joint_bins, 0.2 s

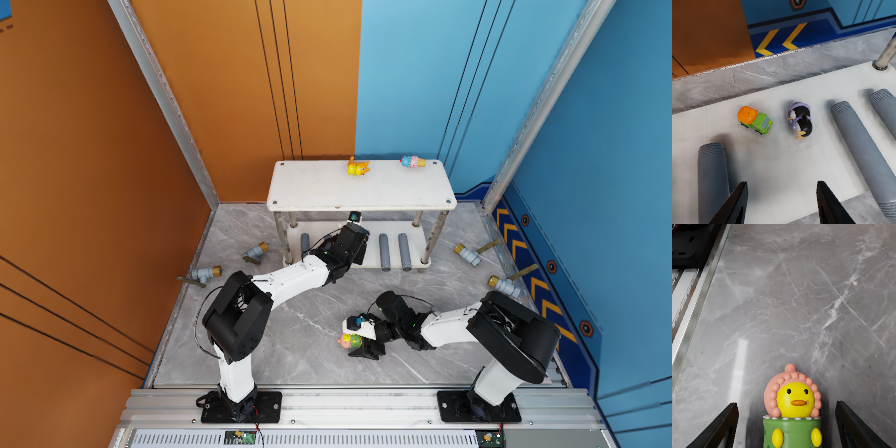R joints 48 96 29 21 -33 -28, 162 14 28, -2 79 -61, 100 1 -2, 72. L joints -41 106 75 -8 -21 -13, 424 8 159, 78 -22 -58, -30 -95 -4, 50. Camera -124 53 893, 65 1 -76, 0 -100 -1

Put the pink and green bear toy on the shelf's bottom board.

127 128 128 127 126 127 194 132 106 107 126 135 136 134
